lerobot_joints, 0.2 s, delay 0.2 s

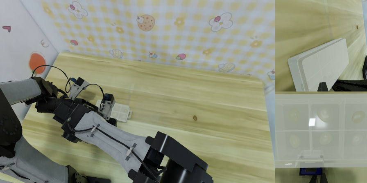R joints 67 133 106 -61 15 74, 218 172 20, 26 -6 -96, -13 -99 3, 6. L joints 30 114 59 -63 53 54, 273 234 40, 17 -83 -53, -26 -56 79, 0. Camera 101 11 615, 41 10 -91, 11 -99 -6
{"right_j1.pos": 67.3, "right_j2.pos": 133.0, "right_j3.pos": 106.0, "right_j4.pos": -60.6, "right_j5.pos": 15.5, "right_j6.pos": 73.8, "right_grip.pos": 7, "left_j1.pos": 30.5, "left_j2.pos": 114.1, "left_j3.pos": 59.1, "left_j4.pos": -62.5, "left_j5.pos": 53.3, "left_j6.pos": 54.3, "left_grip.pos": 0}

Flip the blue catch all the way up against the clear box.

{"right_j1.pos": 66.5, "right_j2.pos": 133.9, "right_j3.pos": 108.9, "right_j4.pos": -60.9, "right_j5.pos": 17.5, "right_j6.pos": 72.9, "right_grip.pos": 6, "left_j1.pos": 30.1, "left_j2.pos": 116.2, "left_j3.pos": 59.2, "left_j4.pos": -61.3, "left_j5.pos": 49.0, "left_j6.pos": 53.7, "left_grip.pos": 0}
